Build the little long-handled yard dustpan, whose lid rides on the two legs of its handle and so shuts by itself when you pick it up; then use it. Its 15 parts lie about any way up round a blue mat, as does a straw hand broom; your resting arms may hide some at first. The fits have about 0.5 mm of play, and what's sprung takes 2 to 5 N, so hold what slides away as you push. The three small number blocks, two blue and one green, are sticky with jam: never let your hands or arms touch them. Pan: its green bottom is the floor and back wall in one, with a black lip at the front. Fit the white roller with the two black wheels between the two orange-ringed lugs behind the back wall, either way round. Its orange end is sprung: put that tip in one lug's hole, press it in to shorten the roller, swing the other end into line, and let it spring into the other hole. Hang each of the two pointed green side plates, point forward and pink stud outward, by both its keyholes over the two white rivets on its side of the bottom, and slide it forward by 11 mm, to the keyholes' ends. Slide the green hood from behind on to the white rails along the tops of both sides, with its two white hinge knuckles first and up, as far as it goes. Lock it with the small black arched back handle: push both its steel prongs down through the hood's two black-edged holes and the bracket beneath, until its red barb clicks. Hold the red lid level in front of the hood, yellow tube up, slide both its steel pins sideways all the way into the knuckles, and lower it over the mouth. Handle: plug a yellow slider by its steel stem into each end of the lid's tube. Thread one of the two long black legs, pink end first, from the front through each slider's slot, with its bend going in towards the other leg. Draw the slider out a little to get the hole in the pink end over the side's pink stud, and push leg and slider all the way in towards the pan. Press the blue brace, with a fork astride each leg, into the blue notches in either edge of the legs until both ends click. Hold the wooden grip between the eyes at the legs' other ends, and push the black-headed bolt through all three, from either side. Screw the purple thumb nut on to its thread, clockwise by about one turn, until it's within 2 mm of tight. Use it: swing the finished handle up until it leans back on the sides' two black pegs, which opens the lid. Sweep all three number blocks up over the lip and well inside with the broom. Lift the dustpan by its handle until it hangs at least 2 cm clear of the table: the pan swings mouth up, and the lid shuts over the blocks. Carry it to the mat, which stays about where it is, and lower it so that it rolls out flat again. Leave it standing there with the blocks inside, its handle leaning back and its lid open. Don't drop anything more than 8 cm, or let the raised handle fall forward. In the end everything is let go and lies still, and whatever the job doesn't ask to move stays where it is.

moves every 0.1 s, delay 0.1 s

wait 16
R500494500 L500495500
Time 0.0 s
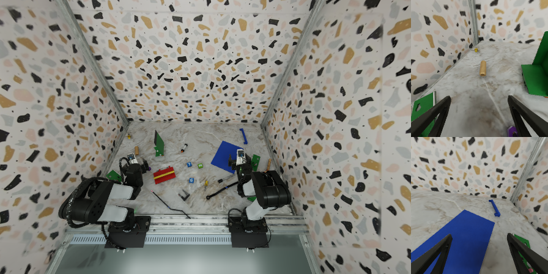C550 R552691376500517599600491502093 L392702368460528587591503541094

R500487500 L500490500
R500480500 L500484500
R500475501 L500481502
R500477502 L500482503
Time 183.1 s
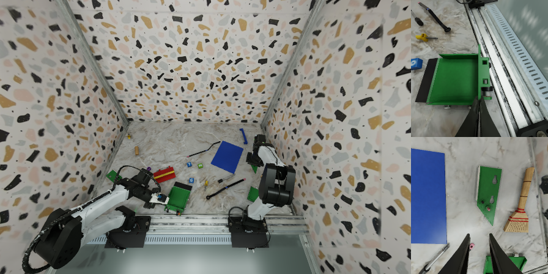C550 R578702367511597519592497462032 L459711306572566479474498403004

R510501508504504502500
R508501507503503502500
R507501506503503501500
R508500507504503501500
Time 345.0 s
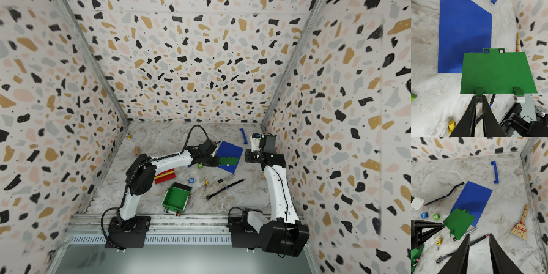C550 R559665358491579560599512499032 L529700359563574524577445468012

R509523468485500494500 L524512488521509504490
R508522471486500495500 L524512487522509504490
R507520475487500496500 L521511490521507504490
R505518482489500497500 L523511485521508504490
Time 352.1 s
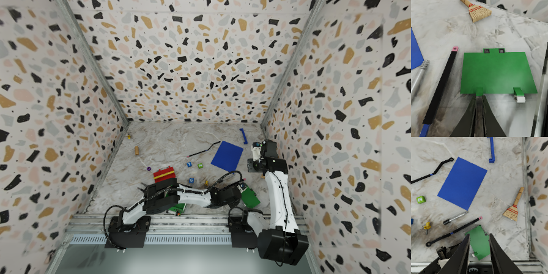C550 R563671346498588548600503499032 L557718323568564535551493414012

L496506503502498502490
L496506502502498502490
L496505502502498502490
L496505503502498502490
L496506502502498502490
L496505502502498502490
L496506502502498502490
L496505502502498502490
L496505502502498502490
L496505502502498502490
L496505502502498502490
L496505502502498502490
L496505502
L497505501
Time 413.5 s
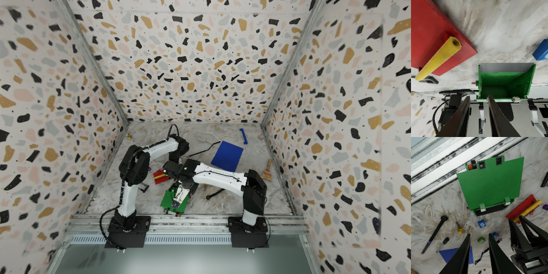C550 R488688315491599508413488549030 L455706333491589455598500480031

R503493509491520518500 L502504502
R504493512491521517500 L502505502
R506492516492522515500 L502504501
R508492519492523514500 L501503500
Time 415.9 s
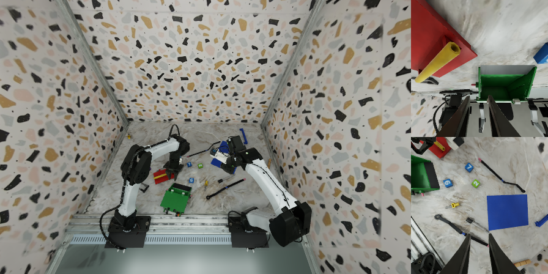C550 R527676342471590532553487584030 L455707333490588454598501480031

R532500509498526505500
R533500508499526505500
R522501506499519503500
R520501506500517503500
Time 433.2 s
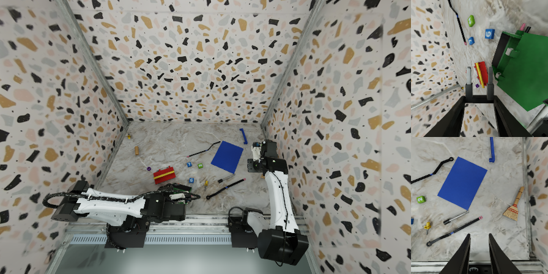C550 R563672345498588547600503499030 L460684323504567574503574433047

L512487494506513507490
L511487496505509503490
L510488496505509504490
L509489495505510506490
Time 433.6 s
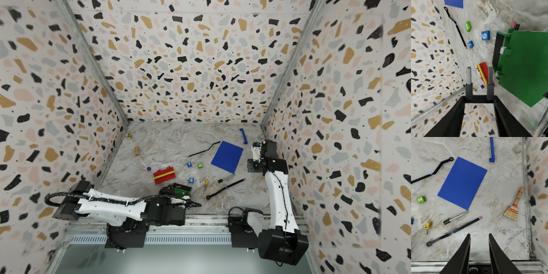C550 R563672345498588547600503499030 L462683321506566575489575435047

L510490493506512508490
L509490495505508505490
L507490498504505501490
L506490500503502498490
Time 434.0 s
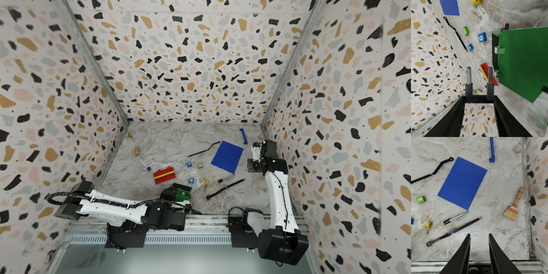C550 R563672345498588547600503499030 L463683319508564576475575439047

L507489500502501497490
L506489500502501496490
L507490500502501496490
L507490500502501496490
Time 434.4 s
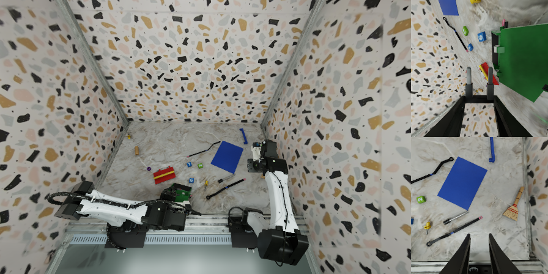C550 R563672345498588547600503499030 L463683319507564577474575440047

L507489500502501496490
L507489500502500495490
L507490500502500495490
L507490500502500495490
L507490500502500495490
L507490500502500495490
L508490496504506501490
L508492492505511508490
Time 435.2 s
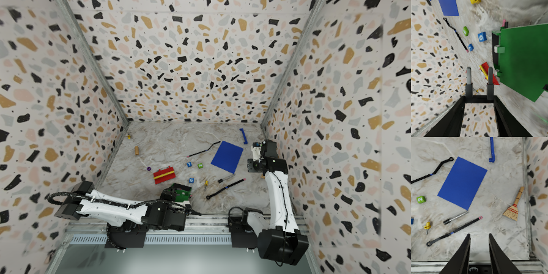C550 R563672345498588547600503499030 L464682319508563577473576441047

L506496490506515514490
L504499490507516518490
L502501491507516520490
L501503491508516521490
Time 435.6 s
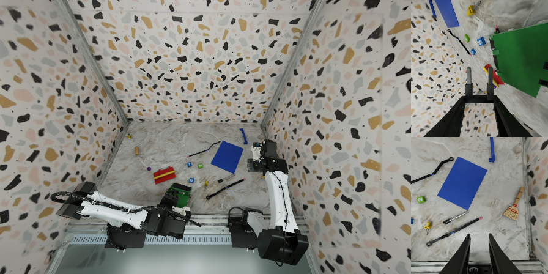C550 R563672345498588547600503499030 L467681316512561579457575449047

L499504492508515522490
L497505492509515522490
L495506493509515523490
L493507494509515524490
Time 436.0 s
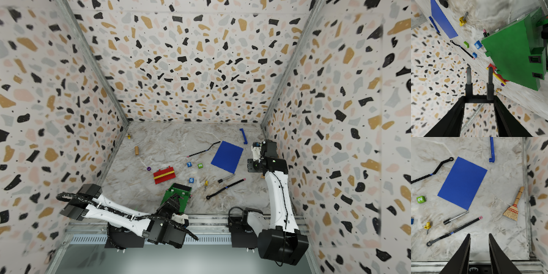C550 R563672345498588547600503499030 L469682312514557581436568463047

L492508495510515525490
L492508494510515525490
L492507495511514525490
L492506495511514525490
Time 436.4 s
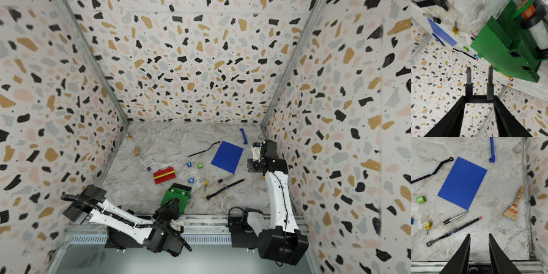C550 R563672345498588547600503499030 L469684309515554583421557478047

L492505496511513524490
L491504497511513523490
L491503497511512523490
L491503498511512523490
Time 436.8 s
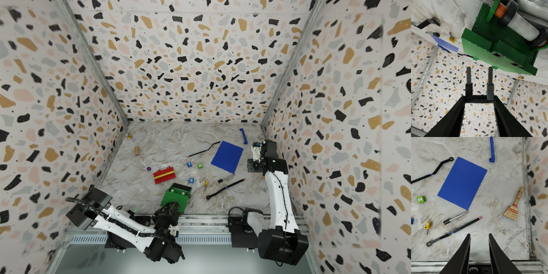C550 R563672345498588547600503499030 L470686305517549586408539496047

L492503498511512522490
L491502498511512522490
L492501499511510521490
L492501500510509519490
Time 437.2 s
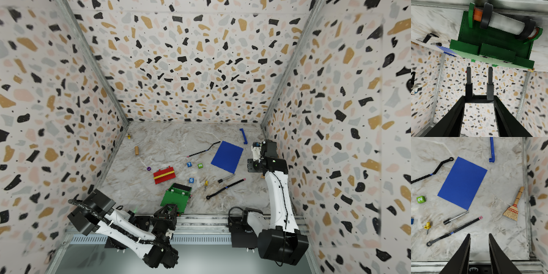C550 R563672345498588547600503499030 L470688303520545587403524510047

L492501501509507517490
L491500501508506515490
L492500502507504512490
L492500504506503510490
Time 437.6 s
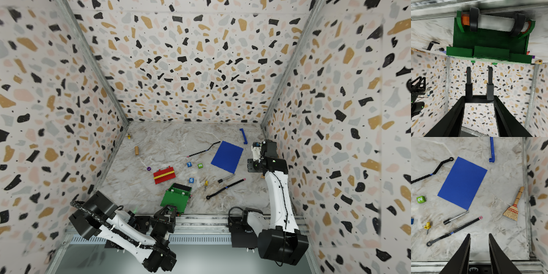C550 R563672345498588547600503499030 L470688302522542588402513518047

L492500505505502508490
L492499504504501508490
L493499504503501507490
L493499504503501506490
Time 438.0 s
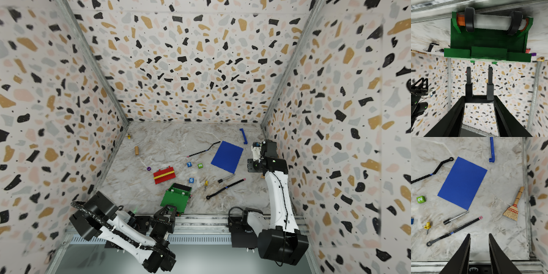C550 R563672345498588547600503499030 L470688302522541589402510519047

L493499503503500506490
L493499503503500506490
L493499503503500506490
L493500503503500506490
L493500503503500505490
L493500503503500505490
L493499503503500505490
L493499503503500505490
L493499503503500505490
L493499503503500505490
L493499503503500505490
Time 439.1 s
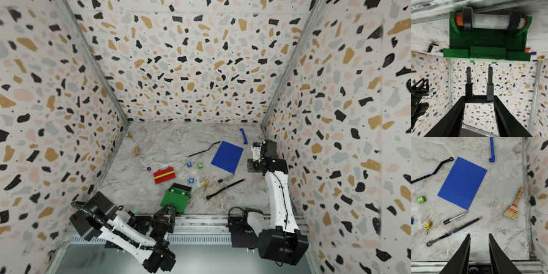C550 R563672345498588547600503499030 L470688302522540589402509520047

L494500503502500504490
L495500503501500503490
L497500502
L498500501
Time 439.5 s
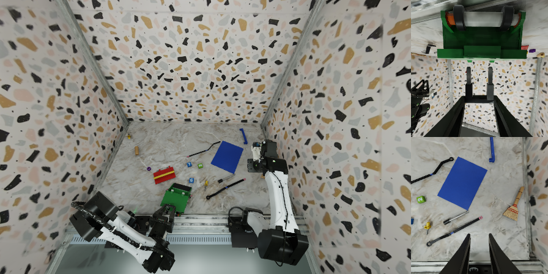C550 R563672345498588547600503499030 L468688302521539590402505520047

hold
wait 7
L500502499501500500490
L499505498502499501490
L499507497503499501490
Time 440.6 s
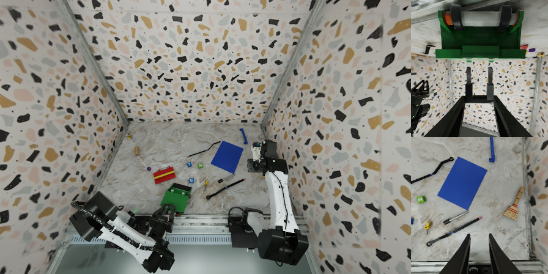C550 R563672345498588547600503499030 L468688302521539590402504521047

L500508498
L500506499
L500505499
L500506499
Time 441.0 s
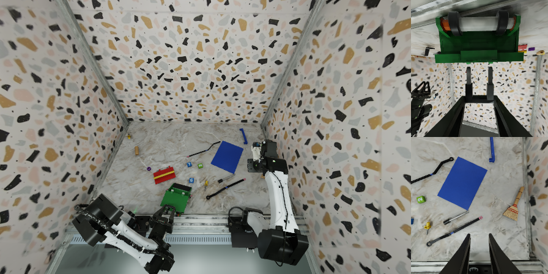C550 R563672345498588547600503499030 L468690302520537591402502520047

L500506499
L500505499
L501504499
L501504498
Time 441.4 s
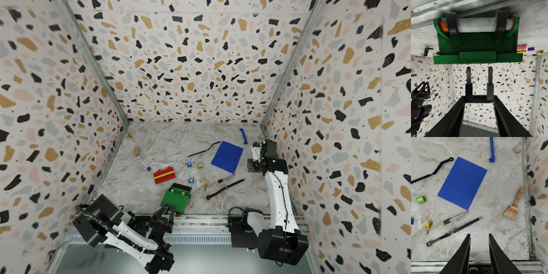C550 R563672345498588547600503499030 L467690302520537591402502520047

L501504498
L501504498
L501504499
L501504499
L501504499
L501503499
L501503499
L501503499
L501503499
L501505499500500498490
L501506498501500497490
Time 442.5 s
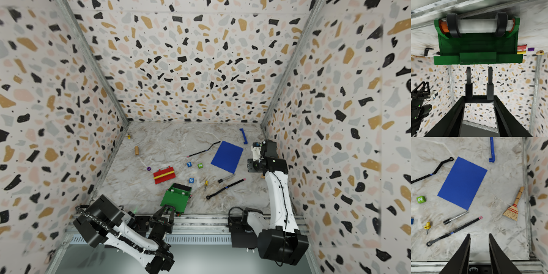C550 R563672345498588547600503499030 L467690302519537591402502520047

L501505498
L502504499
L503502499
L503501499
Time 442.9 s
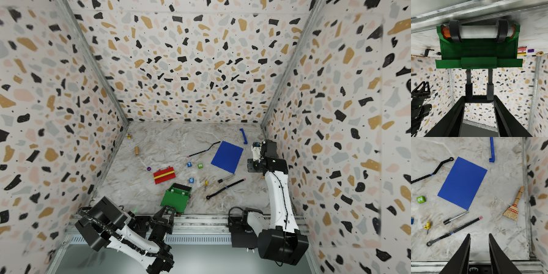C550 R563672345498588547600503499030 L467692302520536591402503520047

L502501499
L500501499
L501501500
L502501501
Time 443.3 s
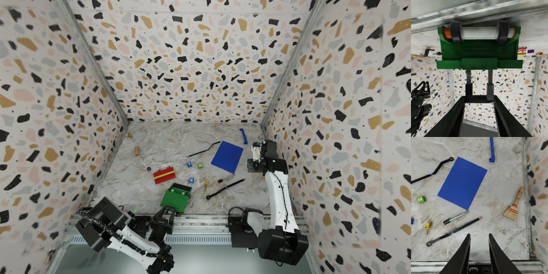C550 R563672345498588547600503499030 L468692302520536591402504520047

L502502501
L501503500
L501503500
L501502500
L501502500
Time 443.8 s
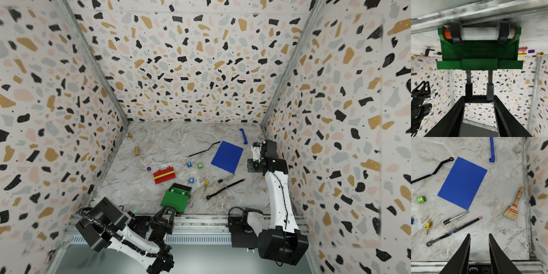C550 R563672345498588547600503499030 L468692302520535591402504520047

L501502500
L501502500
L501502500
L501502500
L501502500
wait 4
L500504500
L500508500
L500510500499501500490
L500512500
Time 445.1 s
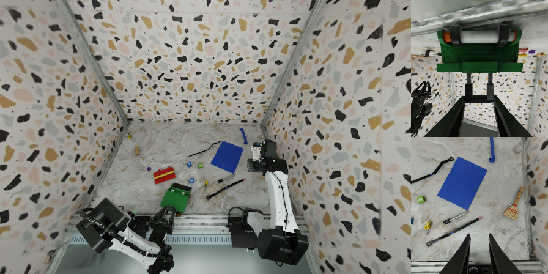C550 R563672345498588547600503499030 L468693302521535591402504521047

L500508500
L500506500
L500505500
L500505500
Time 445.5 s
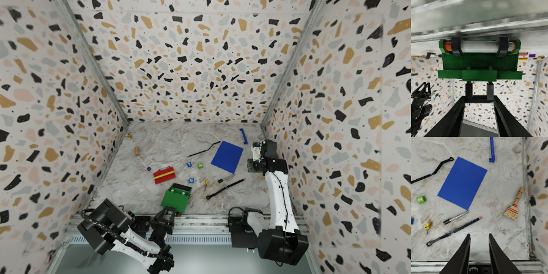C550 R563672345498588547600503499030 L468696302522535591402505521047

L500505500
L500505500
L499505500
L499506500
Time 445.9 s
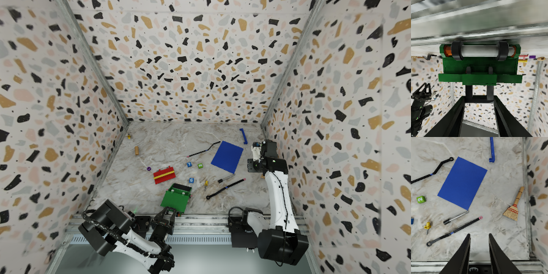C550 R563672345498588547600503499030 L468697302522535591402506521047

L499507500
L499507500
L499507500
L499507500
L499507500
L499507500
L499507500
L499507500
L499507500
L499507500
L499507500
L499507500
L499507500
L499507500
L500503500
L500499500501499501490
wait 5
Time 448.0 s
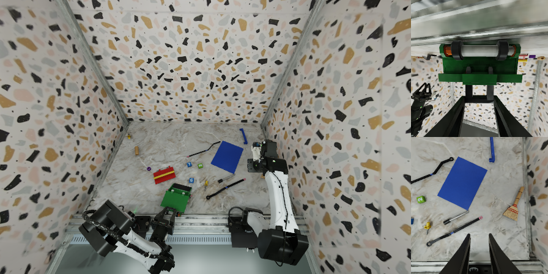C550 R563672345498588547600503499030 L468697302522535591402505521047

hold
hold
hold
R489497510499492500512
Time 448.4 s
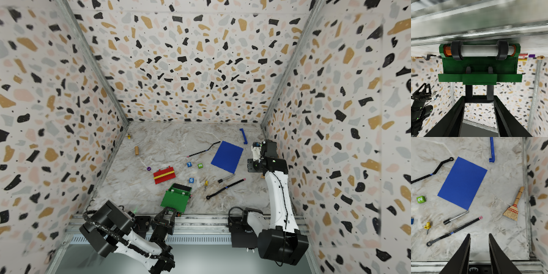C550 R563672345498588547600503499030 L468697302521535591402504521047

R478495521499484500512
R480494519499485500506
R474493520500482500500
R471492522501480499500
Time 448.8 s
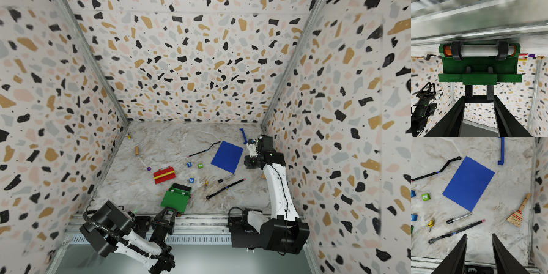C550 R558671350492589544599504509042 L468697302521535591402504521047

R474492519501483499500
R471495520501482500500
R468495520501480500500
R471495519502482500500
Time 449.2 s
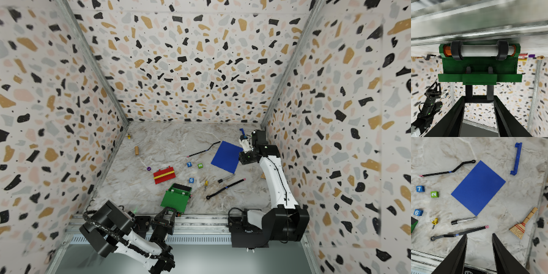C550 R551670355485590541596503527042 L468697302521535591402504521047

R468497519502481500500
R465497518501480500500
R467496517502482500500
R464498517502481501500
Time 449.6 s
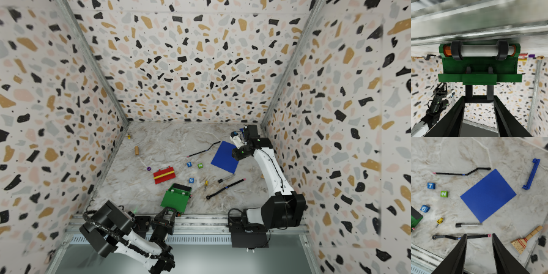C550 R541670360478590537590503544042 L468697302521535591402504521047

R462500514501481501500
R464499514501482501500
R461501513501481501500
R460503511501480501500
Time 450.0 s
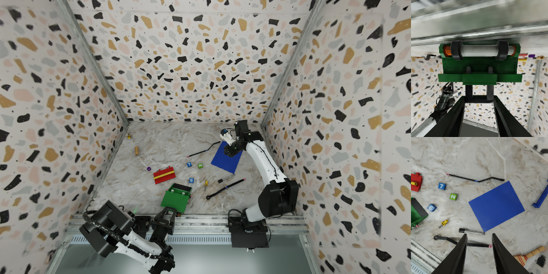C550 R531671364472590532580504560042 L468697302521535591402504521047

R461502510501482501500
R459504508501481501500
R457505507502481501500
R459504506502481502500
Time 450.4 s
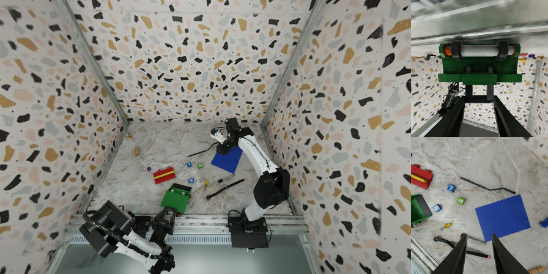C550 R521673367467591526568504573042 L468697302521535591402504521047

R457506505501481502500
R456507504501481502500
R456507502501481502500
R454509498501481502500
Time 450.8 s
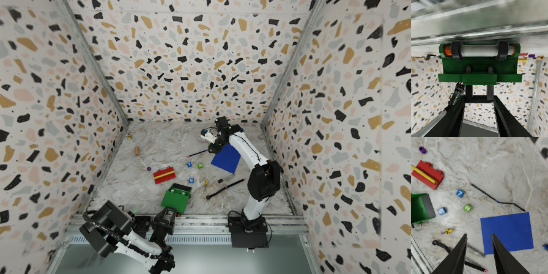C550 R509675368462590520554504584042 L468697302521535591402504521047

R454510497501481502500
R455510496501481502500
R455512494500481502500
R455513492500481502500
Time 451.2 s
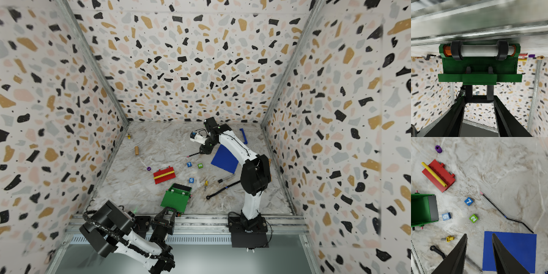C550 R496679367459590513537503593042 L468697302521535591402504521047

R455513490500481503500
R454514487500481503500
R455515486500481503500
R455515485500481503500
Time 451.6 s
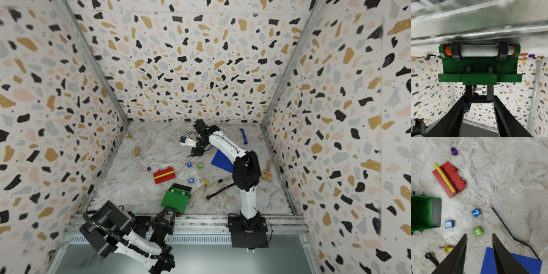C550 R484684365456590506520504598042 L468697302521535591402504521047

R468511488499486502500
R469511486499486502500
R467513483499485502500
R461516479499483502500
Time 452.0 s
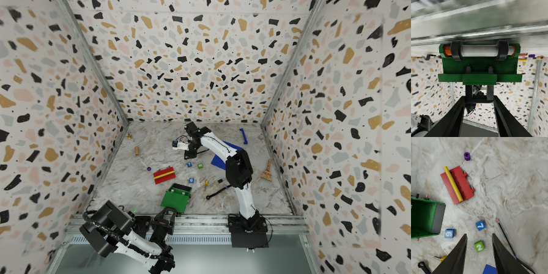C550 R474688362455589500505503600042 L468697302521535591402504521047

R470515481498486502500
R471516479498486502500
R471515479498486502500
R466516478499485502500
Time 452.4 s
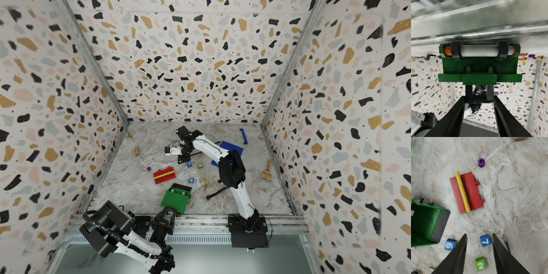C550 R466692357455589493492504600042 L468697302521535591402504521047

R472514480499487502500
R475514478498488502500
R480512481498489502500
R480510484498490502500
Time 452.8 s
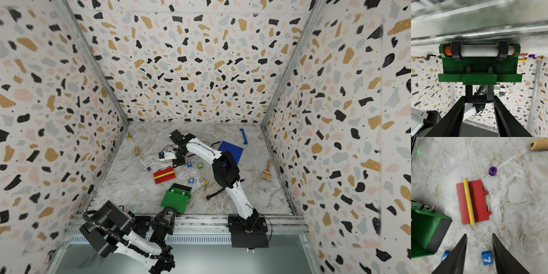C550 R458697352455588488479503598042 L468697302521535591402504521047

R482510484498491502500
R486509484498493501500
R489508484497494501500
R490508487498494501500
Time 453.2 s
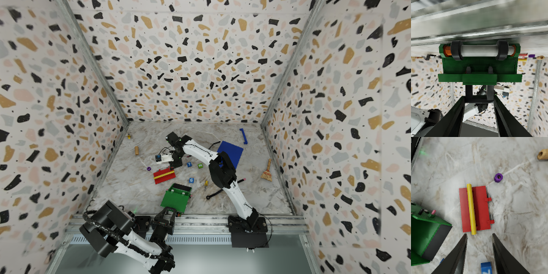C550 R454699350454588485473502596042 L468697302521535591402504521047

R490509488497494500500
R490509488498494500500
R491508486497495500500
R493508485497495500500
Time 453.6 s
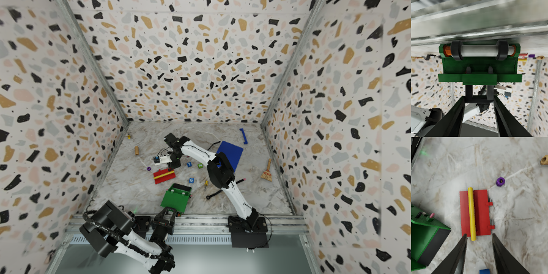C550 R452701349454587484469501595042 L468697302521535591402504521047

R494507487497496500500
R496507489497497500500
R497506491497497500500
R498506492497497499500
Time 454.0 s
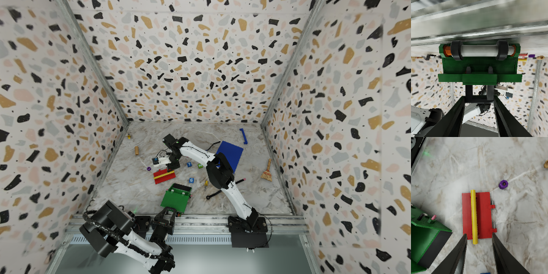C550 R451701347454587483468501595042 L468697302521535591402504521047

R498506491497497499500
R498506491496498499500
R499506491496498499500
R499506491496498499500
